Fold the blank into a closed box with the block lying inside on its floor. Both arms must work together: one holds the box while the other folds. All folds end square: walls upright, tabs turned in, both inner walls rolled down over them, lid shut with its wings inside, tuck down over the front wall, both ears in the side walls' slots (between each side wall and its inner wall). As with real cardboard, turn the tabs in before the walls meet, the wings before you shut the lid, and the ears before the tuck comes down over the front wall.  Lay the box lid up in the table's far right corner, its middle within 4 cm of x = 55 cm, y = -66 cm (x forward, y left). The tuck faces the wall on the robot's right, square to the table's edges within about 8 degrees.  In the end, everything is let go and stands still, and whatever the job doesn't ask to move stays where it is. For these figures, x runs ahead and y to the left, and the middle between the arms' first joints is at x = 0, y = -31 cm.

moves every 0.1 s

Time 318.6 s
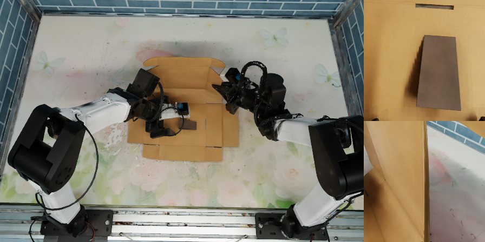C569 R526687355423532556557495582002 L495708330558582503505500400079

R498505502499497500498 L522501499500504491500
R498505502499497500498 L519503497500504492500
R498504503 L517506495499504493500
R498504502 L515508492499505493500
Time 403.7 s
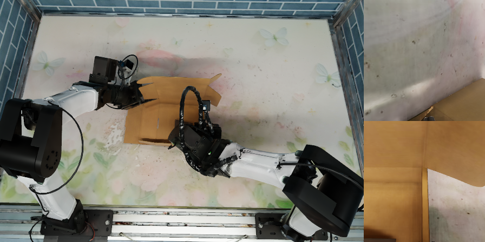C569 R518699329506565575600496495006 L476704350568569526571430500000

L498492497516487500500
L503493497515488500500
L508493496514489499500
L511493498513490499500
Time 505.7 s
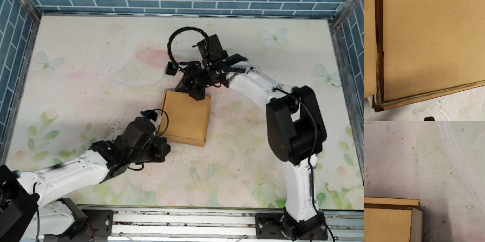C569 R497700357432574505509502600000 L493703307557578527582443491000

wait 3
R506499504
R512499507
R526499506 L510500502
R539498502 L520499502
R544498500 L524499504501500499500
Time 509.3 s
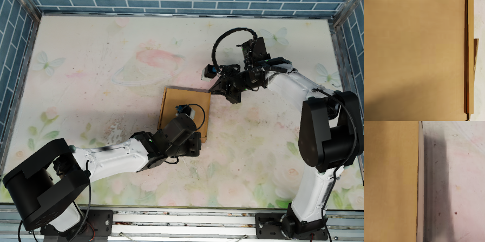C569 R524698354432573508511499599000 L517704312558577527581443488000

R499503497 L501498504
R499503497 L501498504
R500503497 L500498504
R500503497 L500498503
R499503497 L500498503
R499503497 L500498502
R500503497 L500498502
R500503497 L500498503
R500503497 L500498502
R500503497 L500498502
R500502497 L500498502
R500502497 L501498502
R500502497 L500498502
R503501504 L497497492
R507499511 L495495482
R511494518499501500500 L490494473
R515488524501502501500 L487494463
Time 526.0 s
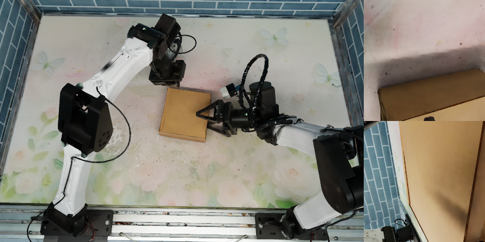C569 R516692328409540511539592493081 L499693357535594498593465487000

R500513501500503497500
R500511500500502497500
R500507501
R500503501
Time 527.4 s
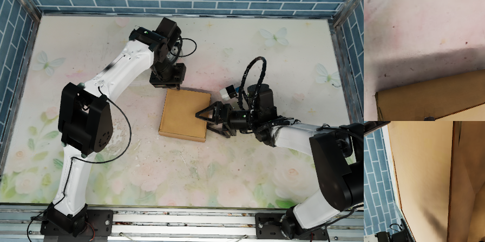C569 R516695328410542514541591492081 L499696356535594498593465487000

L499507499
L499507498
R499501497 L499507497
R499501495 L499507497
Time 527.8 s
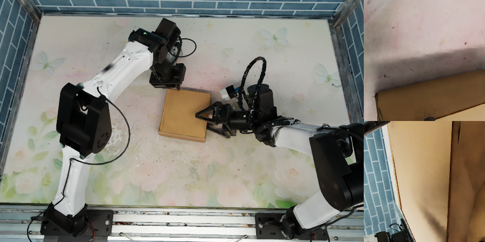C569 R516695328410542514541591492081 L499696356535594499593465487000

R498501492 L499507497
R498499492 L498507497
R497497491 L498507497
R497496489 L498507496
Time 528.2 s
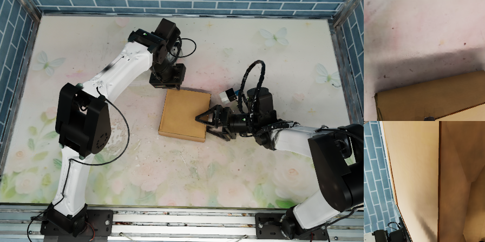C569 R516697325410542513542591492081 L499696356536593499592464486000

R497492488 L498507496
R497488489 L498507496
R498482492 L498507496
R498477493 L498507496
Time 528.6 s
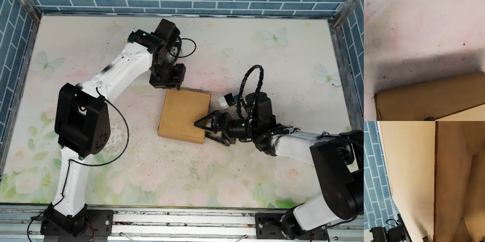C569 R515697322411544512543590492081 L499696356536593500592464486000

R498472495 L498507496
R500473495 L498507496
R499473496 L498507496
R498472498 L498507496
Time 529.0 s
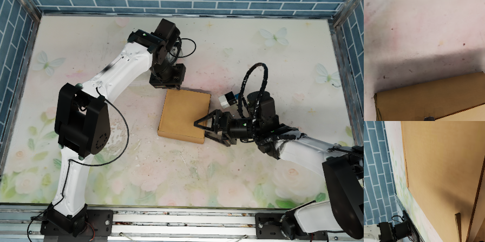C569 R515690319410543512542590492081 L499696356536593500592464486000

R498471498 L498506496
R499469500 L498507496
R499472502 L498507496
R499474505 L498506496
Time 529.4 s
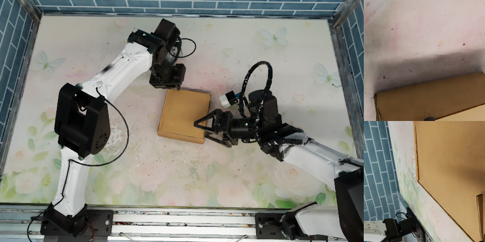C569 R515685317410543511542590492081 L499696356536593500592464486000

R498477506 L498506496
R497477507 L498507496
R497475508502502501500 L498507496
R497475508502502502500 L498507496
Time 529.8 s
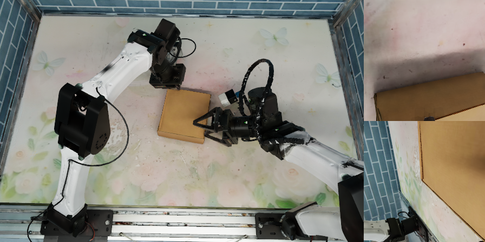C569 R514683317411544511543590490081 L499696356536593500592464486000

R497475508503502502500 L498506496
R498476508503502502500 L498506496
R498478507503502501500 L498506496
R499480507503502501500 L498506496
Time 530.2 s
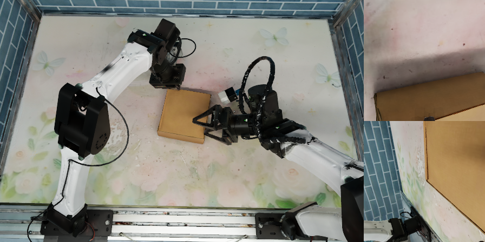C569 R514681318411544511543590490081 L499696356536593500592464486000

R499482506503502502500 L498506496
R499483506503502502500 L498507496
R499483506504502502500 L498506496
R499483506504502502500 L498506496
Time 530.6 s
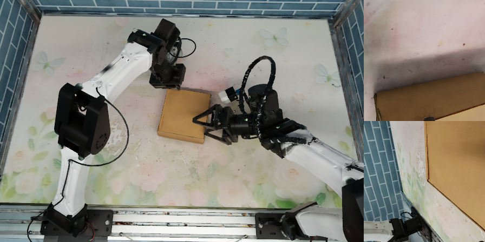C569 R514680318411544511543590490081 L499696356536593500592464486000

R499484506504501502500 L498506496
R499489505 L498506496
R500496503 L498506496
L498506496
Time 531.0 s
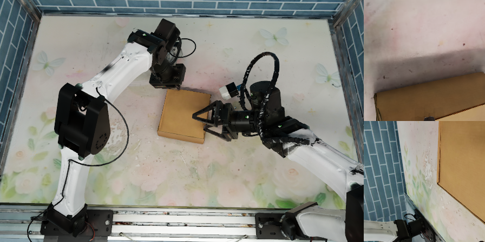C569 R513676320410542513541591492081 L499696356536593500592464486000

L498506496
L498506496
L498506496
R511503503 L498506496
R520505505 L498507496
R522511512 L498506496
R518516517 L498506496
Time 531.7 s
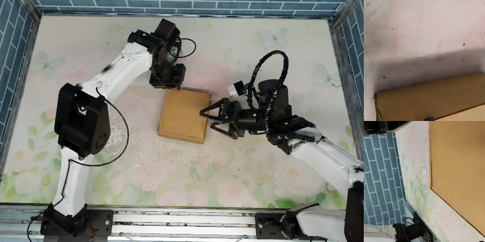C569 R519678323411543516542590490081 L499696356536593500592464486000

R508525520500496501500 L498506496
R503532522500496501500 L498506496
R498528518501496502500 L498507496
R494521516503496502500 L498507496
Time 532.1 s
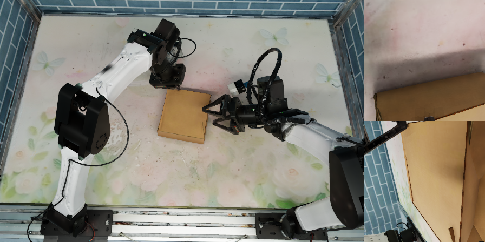C569 R521688329412545514543589486081 L499696356536593500592464486000

R489512512505496503500 L498506496
R486508509505496503500 L498506496
R486506505504497503500 L498506496
R485505501502497502500 L498506496
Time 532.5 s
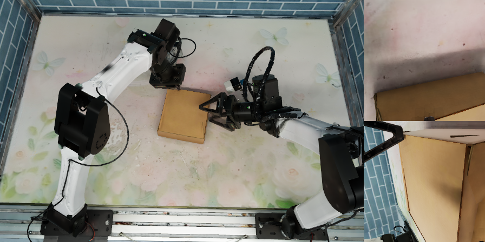C569 R518691332411544514542590490081 L499696356536593500592464486000

R486503501502498502500 L498506496
R487504501 L498506496
R491505501 L498507496
R494506500 L498506496
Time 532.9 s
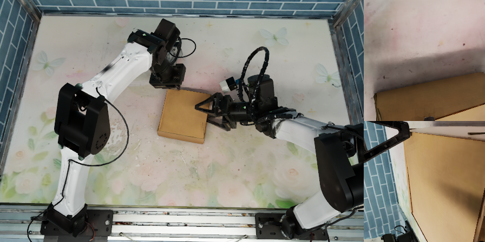C569 R516690332411542514542591491081 L499696356536593500592464486000

R495503499 L498506496
R495501497 L498506496
R495498497 L498506496
R495495496 L498506496
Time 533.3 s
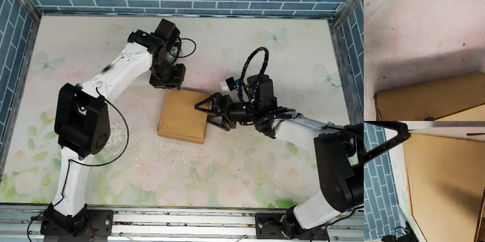C569 R515691332411543514542590490081 L499696356536593500592464486000

R495491495 L498506496
R495487495 L498506496
R495483495 L498506496
R494480496501498502500 L498507496
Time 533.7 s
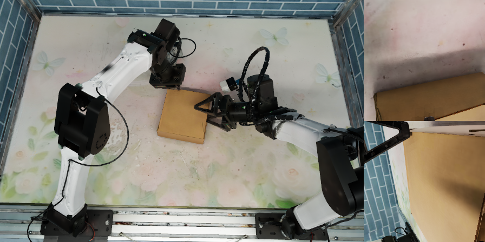C569 R515689332412544515543590489081 L499696356536593500592464487000

R494478498501498502500 L498507496
R494476499502497503500 L498507496
R494474500502497503500 L497507496
R494473500503497503500 L497507495
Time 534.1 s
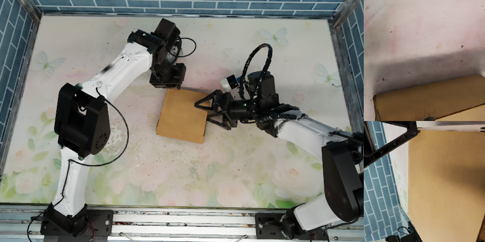C569 R515686332412545514544589487081 L500696357537593501592463486000

R494472502503497503500 L497507494497500502500
R495472503504497503500 L496507493497500502500
R495472505504497504500 L496508493497500502500
R496472505504497504500 L495507492496500502500
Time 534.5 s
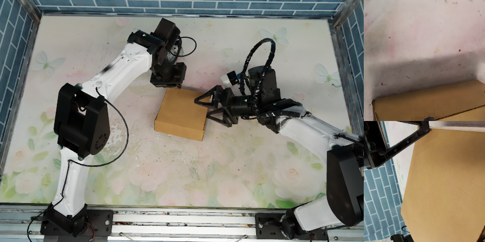C569 R515682333412546514544589486081 L500696357538592503592463486000

R496475505505497504500 L495507492496500502500
R495476505506497504500 L495507491495500503500
R500480501506496505500 L495507491495500503500
R504482499507497505500 L495507491495500503500
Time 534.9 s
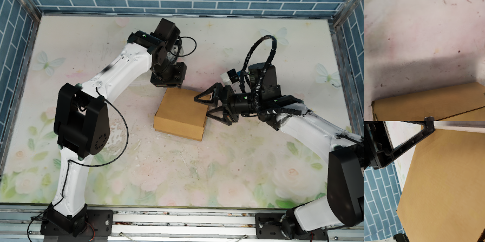C569 R515680333412547513545588485081 L500696358538592503592463485000

R506483497507496505500 L495507491495500503500
R506485496507496504500 L495506491496500503500
R506491495505496503500 L496505493497500502500
R507498494502497502500 L498502496
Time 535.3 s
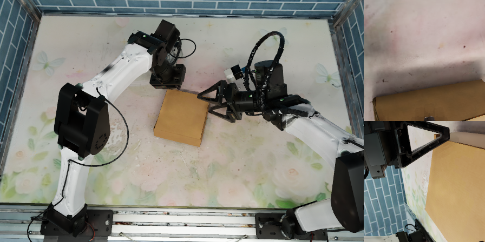C569 R517676334411544515543590490081 L499697356537593501592463486000

R509501494501497502500 L498502496
R510501493500497502500 L498502496
R507501492500497502500 L498502496
R503501491500497502500 L498502497
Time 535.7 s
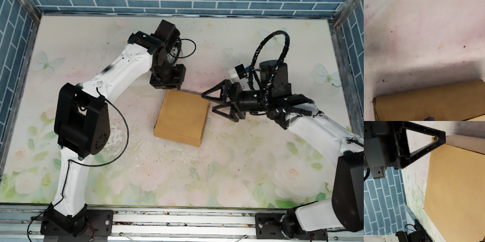C569 R520676335411543515542590490081 L499697356537593501592463486000

R501501491500496502500 L498502497
R501502491500497501500 L498502496
R501503492500497501500 L498502496
R501502492500497501500 L498502496
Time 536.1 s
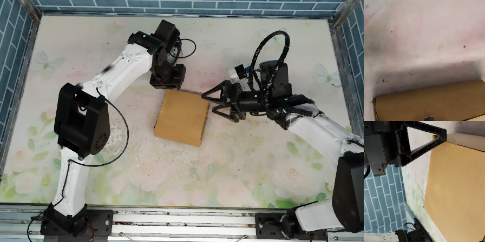C569 R520676334411543515542590491081 L499697356537593501592463486000

R501502493 L498502497
R501501495 L498502496
R500501498 L498502496
L498502497
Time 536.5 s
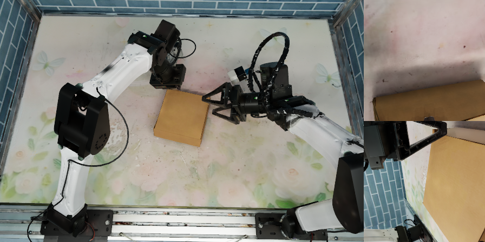C569 R520676332410542513542591492081 L499697356537593501592463486000

L498502497
L498502496
L498502496
R502504496501505500500 L497495496
R504507492503510500500 L497488495
R507512483506517499500 L497483494498501501500
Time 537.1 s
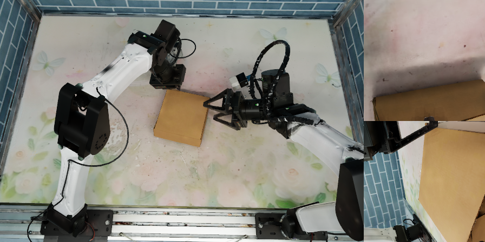C569 R521680328411542516541590490081 L499697356536593500592464487000

R508511483510523498500 L497478494498502501500
R502514484512526498500 L500479495498505500500
R497515489513527499500 L505479498500508498500
R497509503511524501500 L508480502502509496500
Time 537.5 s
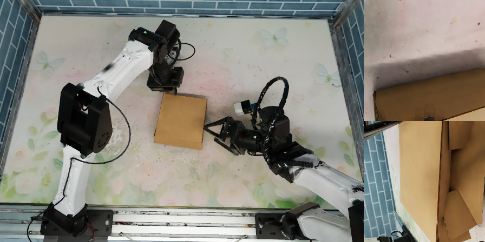C569 R521689314417546532544589488081 L496696351531595490594468487000

R496506506511523502500 L510482506504508495500
R493504505512523503500 L511484508504507495500
R486505501510518503500 L513487512506505494500
R482504504507515503500 L513490514507504494500
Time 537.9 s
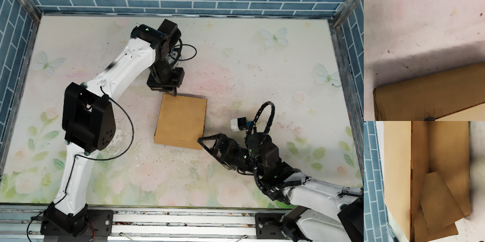C569 R518696308422546543545588488081 L496696350529595486594469485000

R489495516507513504500 L513490514507503493500
R489493516506511505500 L513490514507503493500
R488495514505510504500 L513490514507503493500
R489498510504508503500 L513490514507503493500
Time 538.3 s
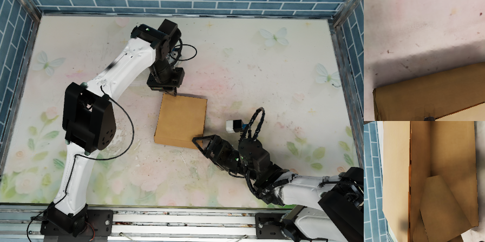C569 R514698309424544548544589488081 L496696350529595486594469484000

R488496510503507503500 L513490514507502493500
R489493514504507504500 L513490514507502493500
R487493514504506504500 L511490513507502494500
R487493512503505504500 L509490512507502495500
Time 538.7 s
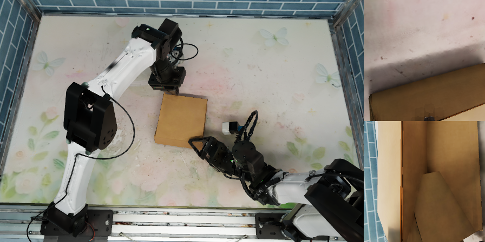C569 R511699309425544549544589488081 L498696352532594487593467482000

R487492511503505504500 L507490509506501496500
R488494509503505503500 L504490507504500497500
R488496508503505503500 L501492504
R491495509503506503500 L500492502
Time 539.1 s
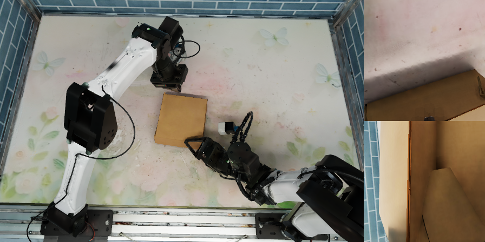C569 R509699309424543549544589490081 L500695353534593490591464480000

R494495510502506503500 L498495500
R496495510502506502500 L498495500
R496496509502505502500 L498495499
R496495509502505502500 L499495499
